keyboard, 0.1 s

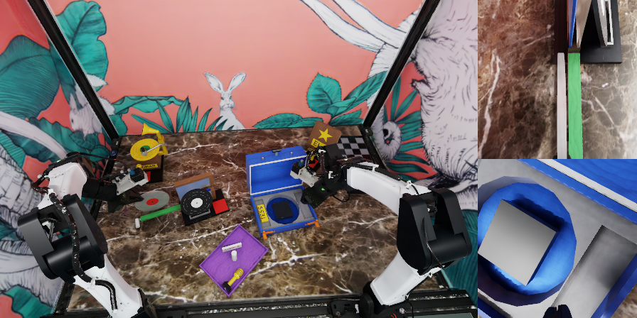R 213 752 427, -37 92 12, 72 20 66, 0. L -327 701 408, 56 79 25, 37 3 -93, 5. Camera 827, -1 78 63, 100 1 0

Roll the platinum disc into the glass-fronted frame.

L> x5
